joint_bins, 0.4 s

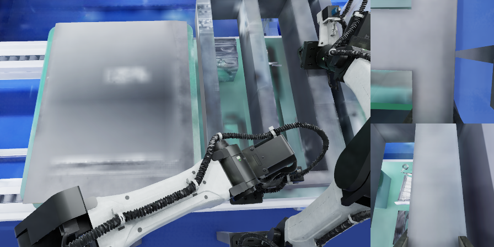R joints -21 112 81 -17 -15 -16, 499 -378 117, 69 0 -72, 0 -100 0, 44. L joints -67 106 80 -44 6 22, 151 -167 95, 4 -36 -93, -100 -1 -4, 30. Camera 62 0 713, 36 -4 -93, -4 -100 2

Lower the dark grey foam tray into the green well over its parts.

128 131 127 131 129 127 0 128 130 127 131 127 128 0
